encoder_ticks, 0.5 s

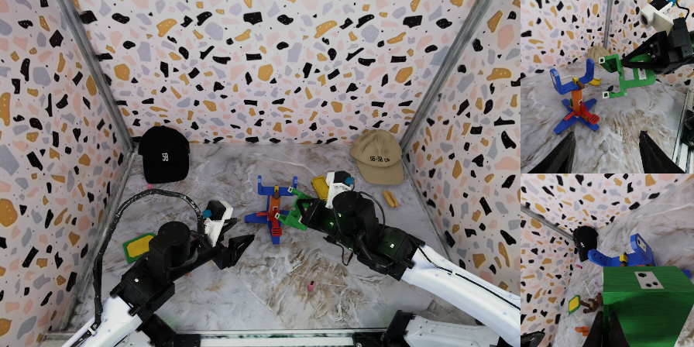R joints 49 63 55 -18 14 53, 270 -58 275, 77 49 -41, 13 -75 -65, 5. L joints -36 38 34 -11 16 -6, 201 96 265, 59 -77 -23, -76 -63 17, 61. Camera -139 70 867, 65 -3 -76, -2 -100 3
2601,2769,2675,1845,2203,2646,5,1642,2483,2436,1923,2227,1979,61

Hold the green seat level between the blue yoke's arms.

2669,2752,2623,2025,2234,2750,0,1642,2483,2436,1923,2227,1979,61
